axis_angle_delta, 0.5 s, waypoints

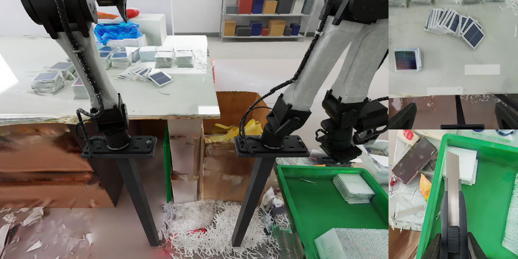R 9 -481 716, 7 -43 -90, -98 -17 0, 31. L 276 270 1091, 45 -2 -89, -1 -100 2, 94. Camera -413 4 1205, 77 0 -64, 0 -100 0

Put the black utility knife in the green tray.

right position: -8.0 -3.0 -1.0; rotation: -0.64 -0.03 -0.77 15.2; gripper: 2.6
left position: 0.0 0.0 0.0
